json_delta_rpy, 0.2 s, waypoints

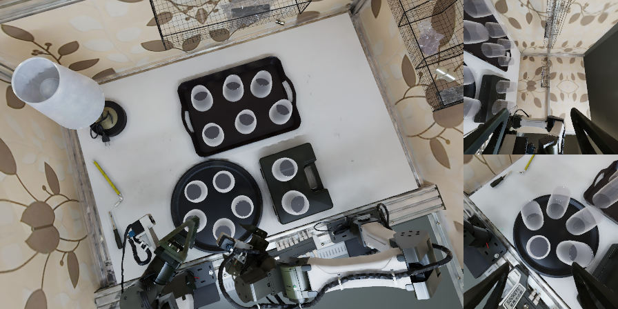R 99 104 157, 45 45 -77, 68 -73 -3, 94. L 197 182 317, 63 -78 -3, 2 -2 100, 95. Camera 254 64 974, 11 -3 -99, -29 -96 0

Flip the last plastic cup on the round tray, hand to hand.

{"right": {"position": {"x": -8.1, "y": -61.0, "z": 28.3}, "rotation": {"roll": -2.0, "pitch": 0.1, "yaw": -1.0}, "grip": 1.00}, "left": {"position": {"x": 0.1, "y": 0.0, "z": 0.1}, "rotation": {"roll": -0.1, "pitch": -0.1, "yaw": 0.0}}}
